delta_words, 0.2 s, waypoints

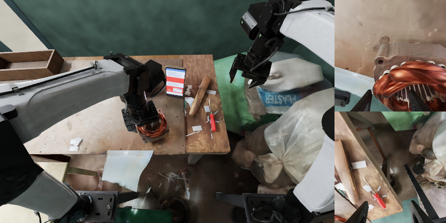R 248 440 329, 1 100 -1, 90 -1 -43, 61. L -100 492 185, -1 98 -18, 93 8 36, 56. Camera 563, -3 90 44, 100 4 0

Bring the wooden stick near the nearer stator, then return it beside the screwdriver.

R tipaway 0 open 1 L left 2 up 61 near 8 tipaway 2 cw 1 tipright 1
